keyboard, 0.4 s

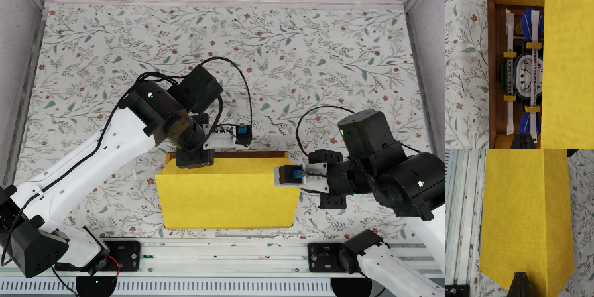R 146 644 140, -60 80 8, 0 -10 99, 0. L -22 682 210, 35 93 -6, 2 -7 -100, 0. Camera 867, 1 95 31, 100 -1 0

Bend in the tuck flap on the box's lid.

-
